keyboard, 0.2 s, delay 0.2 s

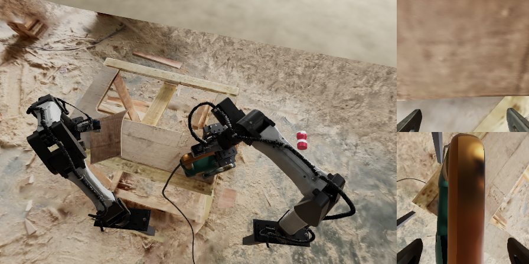R 52 732 319, -44 90 4, -37 -23 90, 94. L -489 901 441, 11 99 -1, 26 -4 -96, 94. Camera 1655, 1 88 47, 100 -1 0

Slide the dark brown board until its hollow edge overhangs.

R> a1 f1 w1 x81 L> d11 w4 e2
